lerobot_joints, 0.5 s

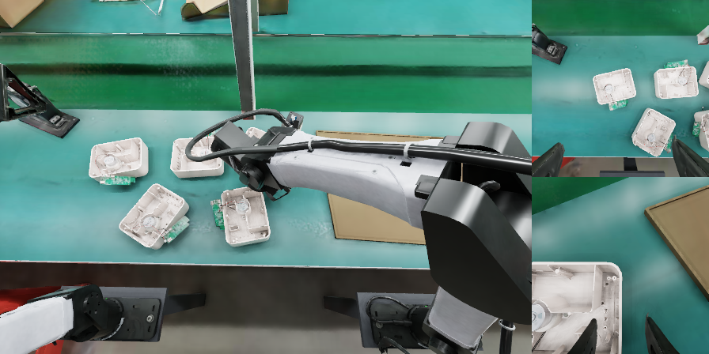R joints 53 119 83 -43 39 75, 339 -39 52, 58 -26 -77, -43 -90 -2, 41. L joints 13 76 98 -84 6 11, 273 357 311, 49 1 -87, 1 -100 -1, 92. Camera 56 -7 552, 43 2 -90, 2 -100 -1
{"right_j1.pos": 52.6, "right_j2.pos": 119.2, "right_j3.pos": 82.6, "right_j4.pos": -43.1, "right_j5.pos": 39.3, "right_j6.pos": 74.7, "right_grip.pos": 44, "left_j1.pos": 12.9, "left_j2.pos": 76.1, "left_j3.pos": 98.3, "left_j4.pos": -83.9, "left_j5.pos": 6.1, "left_j6.pos": 11.3, "left_grip.pos": 100}

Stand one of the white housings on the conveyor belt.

{"right_j1.pos": 52.2, "right_j2.pos": 121.5, "right_j3.pos": 84.4, "right_j4.pos": -44.0, "right_j5.pos": 38.3, "right_j6.pos": 74.4, "right_grip.pos": 26, "left_j1.pos": 12.9, "left_j2.pos": 76.1, "left_j3.pos": 98.3, "left_j4.pos": -83.9, "left_j5.pos": 6.1, "left_j6.pos": 11.3, "left_grip.pos": 100}
